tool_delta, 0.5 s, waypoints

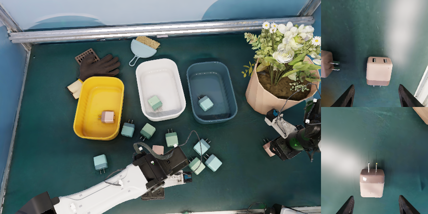R 388 785 182, -6 99 12, 86 -1 52, 62. L -39 789 64, -1 100 1, 6 1 -100, 63. Camera 847, -2 92 38, 100 2 0

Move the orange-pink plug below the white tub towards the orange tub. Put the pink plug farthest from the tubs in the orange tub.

R499496501502500500501 L502504500499500501501
